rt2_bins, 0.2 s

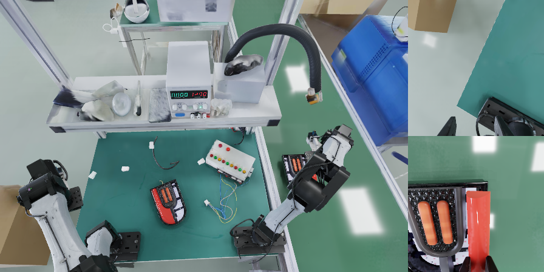R 259 -540 93, 11 -11 -99, -3 -99 10, 16. L 99 397 182, 3 31 -95, 39 -88 -27, 39. Camera -111 -50 945, 53 -3 -85, -5 -100 1

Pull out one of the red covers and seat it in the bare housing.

0 129 128 128 128 128 128 255 128 128 128 128 128 129 148
